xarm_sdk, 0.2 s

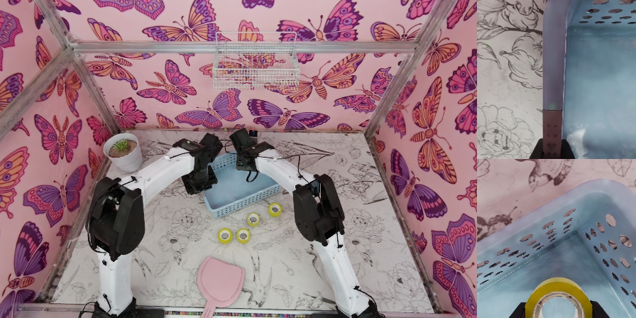R 526 -41 54, 56 -5 -83, -9 -100 0, 46. L 391 136 80, 17 9 -98, 45 -89 0, 12. Camera -52 -13 815, 62 2 -79, 2 -100 -1
right.set_servo_cartesian([525.9, -40.9, 54.5, -179.7, -34.2, -5.2])
right.set_gripper_position(427)
left.set_servo_cartesian([391.0, 135.5, 79.6, -179.8, -11.4, 26.8])
left.set_gripper_position(111)

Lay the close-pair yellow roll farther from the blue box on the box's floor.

right.set_servo_cartesian([529.1, -44.6, 37.7, -179.4, -33.6, -4.8])
right.set_gripper_position(272)
left.set_servo_cartesian([390.9, 135.7, 79.4, -179.8, -11.2, 26.8])
left.set_gripper_position(0)
